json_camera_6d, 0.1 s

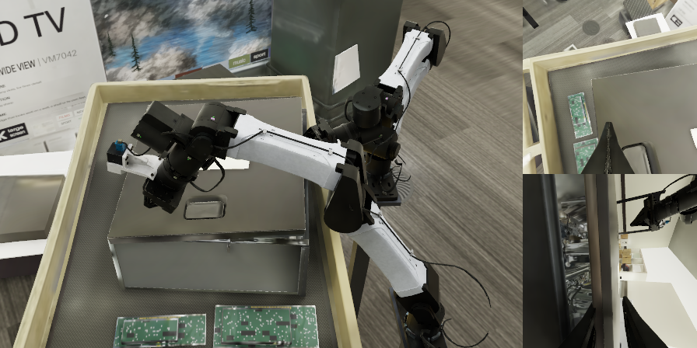R 71 -35 1227, -93 37 -7, -25 -74 -62, 33. L -209 53 1070, -53 52 67, 20 -69 70, 0. Camera 1012, 0 -74 -68
{"right": {"position": [0.071, -0.035, 1.227], "rotation": [0.280, 0.558, -0.781, -0.249, -0.744, -0.620], "gripper": 0.033}, "left": {"position": [-0.209, 0.053, 1.070], "rotation": [-0.823, -0.505, -0.262, 0.201, -0.689, 0.696], "gripper": 0.000}}

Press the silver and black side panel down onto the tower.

{"right": {"position": [0.082, -0.026, 1.236], "rotation": [0.287, 0.589, -0.755, -0.241, -0.719, -0.652], "gripper": 0.032}, "left": {"position": [-0.181, 0.044, 1.081], "rotation": [-0.833, -0.527, -0.168, 0.266, -0.649, 0.712], "gripper": 0.000}}
